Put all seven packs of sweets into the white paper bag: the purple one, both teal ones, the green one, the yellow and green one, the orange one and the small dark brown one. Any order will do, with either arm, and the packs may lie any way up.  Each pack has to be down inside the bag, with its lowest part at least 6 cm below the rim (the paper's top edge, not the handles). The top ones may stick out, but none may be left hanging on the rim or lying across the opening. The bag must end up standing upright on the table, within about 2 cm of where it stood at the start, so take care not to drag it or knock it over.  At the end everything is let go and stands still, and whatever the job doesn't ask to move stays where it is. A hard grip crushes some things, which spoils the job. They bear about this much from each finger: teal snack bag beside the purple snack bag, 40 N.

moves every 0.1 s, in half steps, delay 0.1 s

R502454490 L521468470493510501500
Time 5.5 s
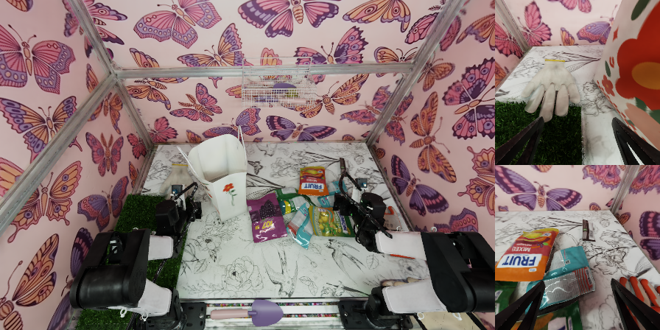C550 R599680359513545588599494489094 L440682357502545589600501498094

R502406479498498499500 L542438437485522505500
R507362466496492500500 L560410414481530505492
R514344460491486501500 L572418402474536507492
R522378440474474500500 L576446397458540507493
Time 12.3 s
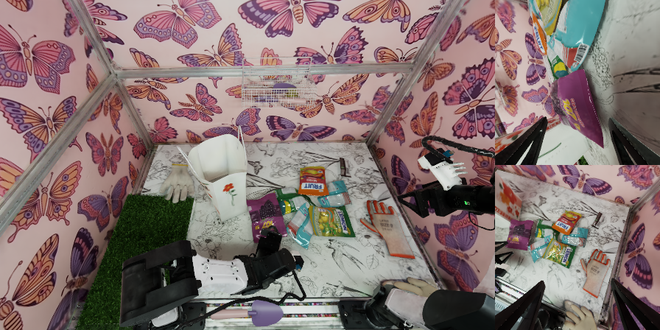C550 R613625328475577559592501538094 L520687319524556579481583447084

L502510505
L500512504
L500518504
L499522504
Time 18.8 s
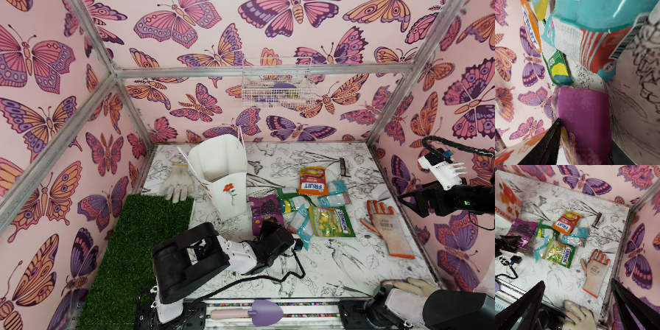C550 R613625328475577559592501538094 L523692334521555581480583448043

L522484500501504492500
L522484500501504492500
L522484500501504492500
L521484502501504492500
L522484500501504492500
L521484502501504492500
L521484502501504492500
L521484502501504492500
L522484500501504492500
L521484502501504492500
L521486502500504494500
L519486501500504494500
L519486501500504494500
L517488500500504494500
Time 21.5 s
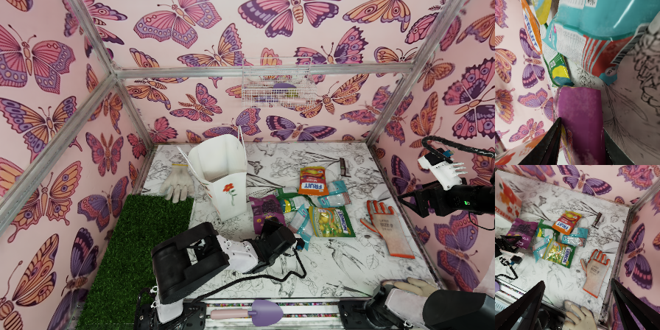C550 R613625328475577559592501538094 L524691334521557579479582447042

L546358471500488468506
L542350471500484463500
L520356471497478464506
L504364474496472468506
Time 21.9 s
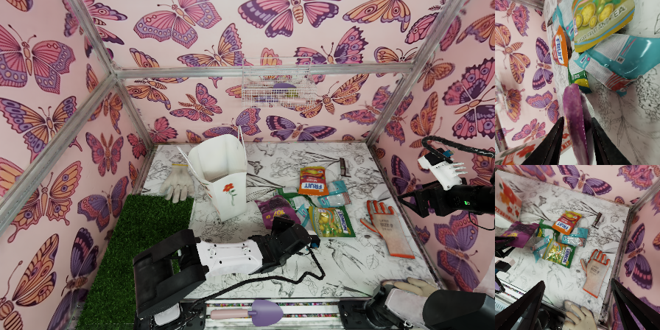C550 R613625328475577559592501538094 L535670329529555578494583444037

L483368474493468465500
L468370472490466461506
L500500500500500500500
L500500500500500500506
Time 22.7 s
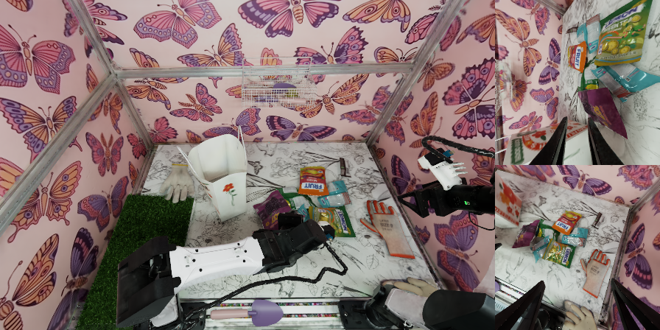C550 R613625328475577559592501538094 L537657325530555578509580440028

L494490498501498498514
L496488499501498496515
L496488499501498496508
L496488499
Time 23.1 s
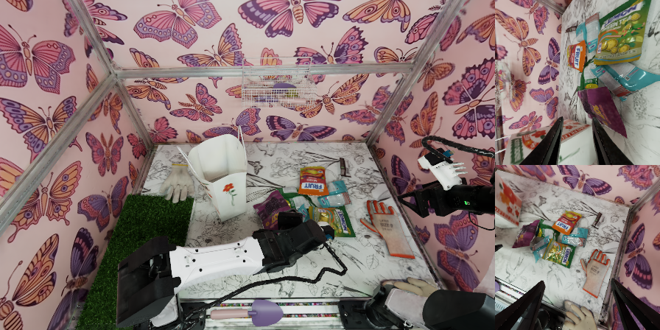C550 R613625328475577559592501538094 L537657325530555578508580440040

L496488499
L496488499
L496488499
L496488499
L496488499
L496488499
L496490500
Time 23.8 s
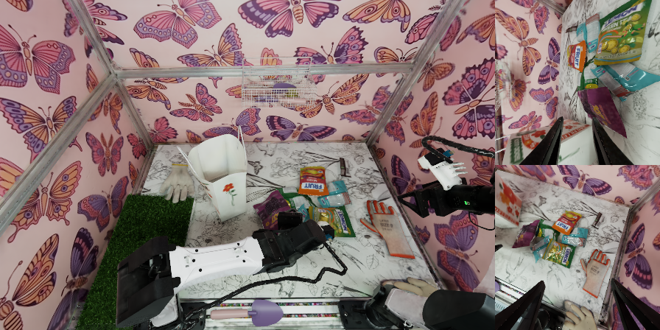C550 R613625328475577559592501538094 L537657325530555578509580440040

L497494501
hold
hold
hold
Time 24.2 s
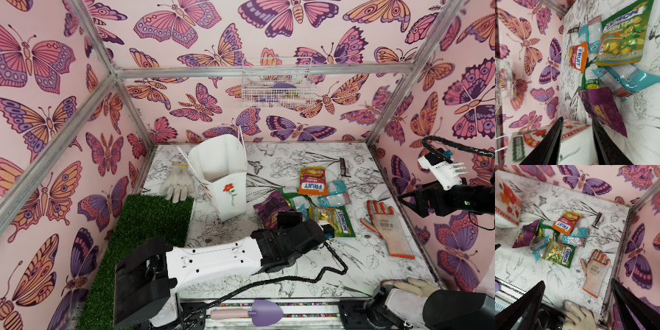C550 R613625328475577559592501538094 L537655325531555578510580440040

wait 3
L481524494507496499524
L461546489513494494524
L461546489513494494513
L470542490515496489518
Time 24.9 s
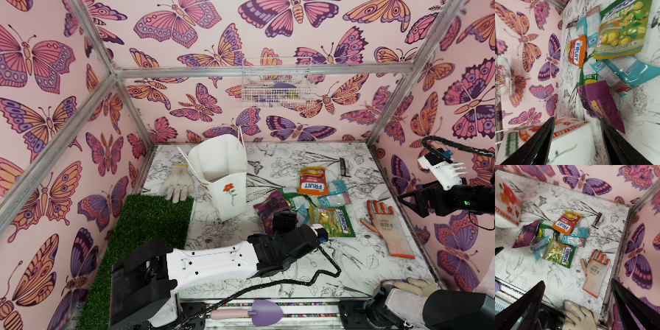C550 R613625328475577559592501538094 L531662324528554580509581442064

L480530496518496481518
L484520498515496484509
L489522500512498486507
L499516504512498486507
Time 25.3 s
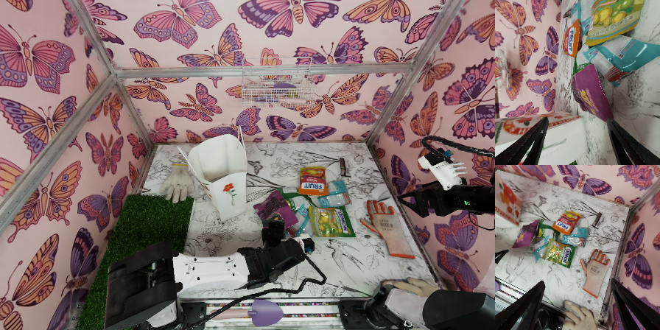C550 R613625328475577559592501538094 L526670322527549583513583446083

L495528502510500491500
L497528501507500494500
L500530500
L499530502
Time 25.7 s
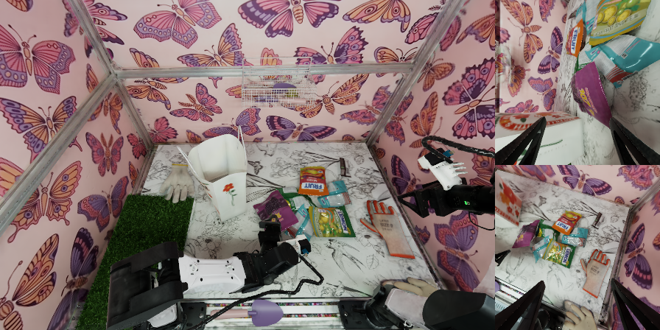C550 R613625328475577559592501538094 L524673323529544585519584450088

L499532502
L499532502
L497532501
L497532501
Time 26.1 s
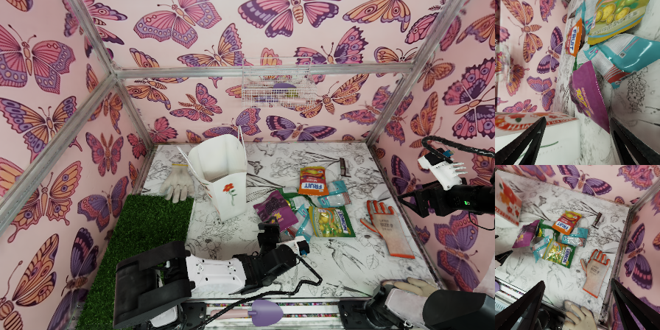C550 R613625328475577559592501538094 L524676323529543585520584450088

L496532500
L498528499
L500522500
L500518500
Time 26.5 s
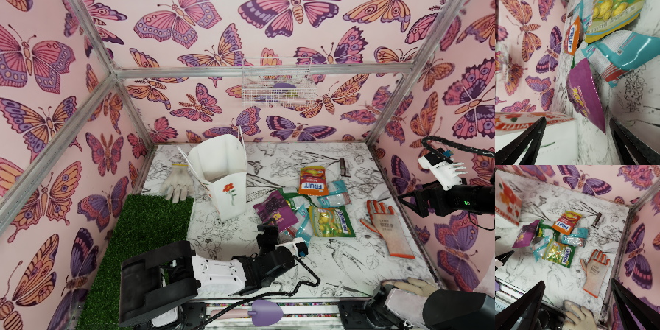C550 R613625328475577559592501538094 L524678322529543585520585450088

L500518500
L498520499500502506500
L499520497500502506500
L498520499500502506500
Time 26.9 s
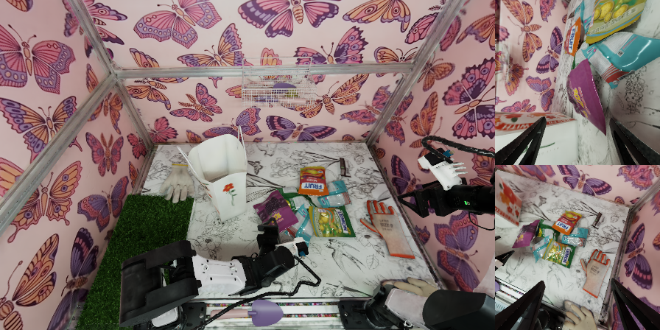C550 R613625328475577559592501538094 L524677323530543585520585451088

L498520499500502506500
L498520499500502506500
L498520499500502506500
L498520499500502506500
L498516499500502506500
L499508497
L501502498
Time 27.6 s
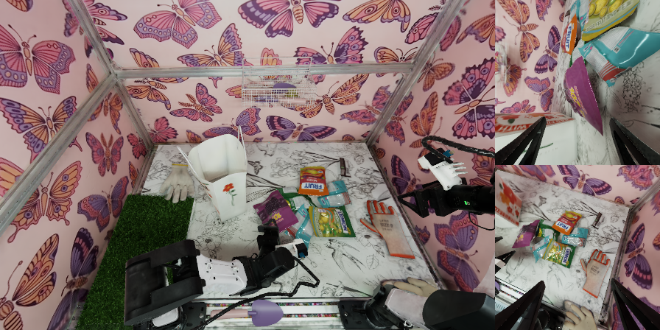C550 R613625328475577559592501538094 L524680322529544585518585450088

hold
hold
L510512519
L518522535499502497500
L519518533
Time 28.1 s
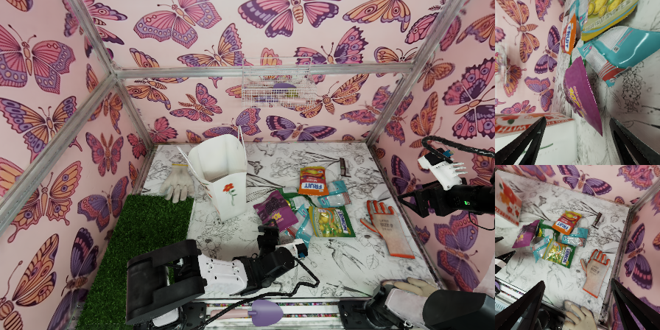C550 R613625328475577559592501538094 L523683324528544585516585450088

L527506539500504494500
L538490539502506490500
L539490542503504488500
L532492532499504491500
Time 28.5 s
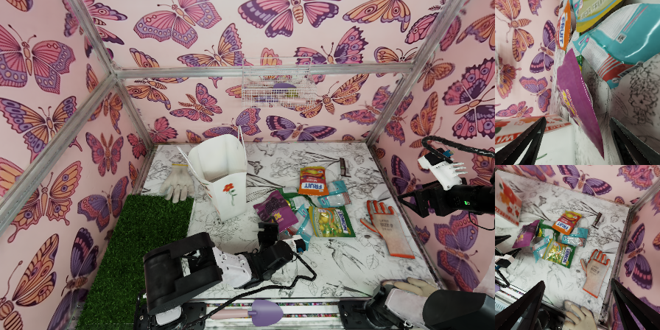C550 R613625328475577559592501538094 L524686329527545585515585450088

L530492527499506491500
L529492525499506491500
L529494525501504492500
L527494524500504494500
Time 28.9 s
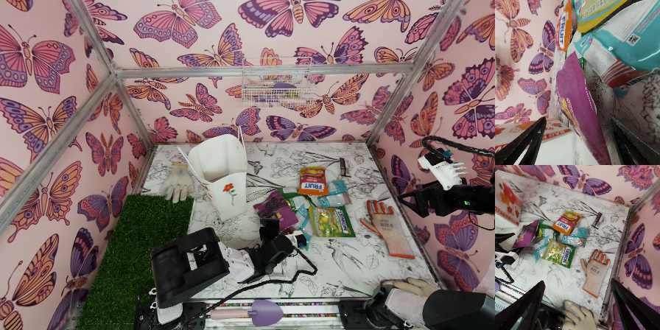C550 R613625328475577559592501538094 L526687332527545585516585450088

L528492522501504492500
L525488523501504492500
L523486518501504492494
L521482513501504492494
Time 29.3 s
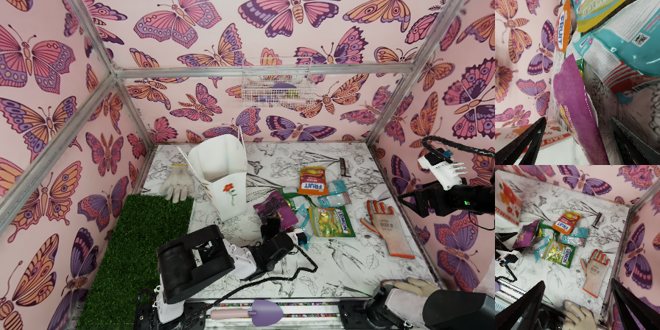C550 R613625328475577559592501538094 L527688335528545585515585450086

L520482510501504492489
L520482510501502492489
L518482509501502492489
L518484509501502492489
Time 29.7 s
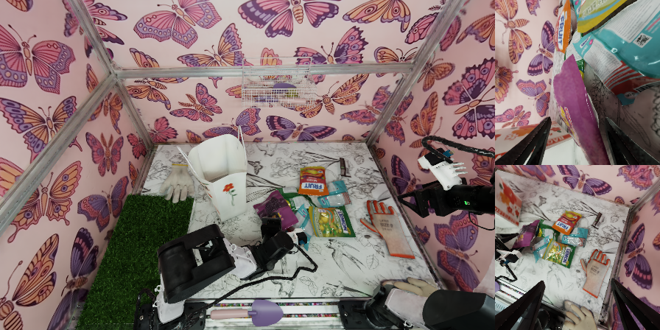C550 R613625328475577559592501538094 L527688335528545585515585450072

L518484509500502494489
L518484509500502494489
L518484509500502494489
L516486509500502494489
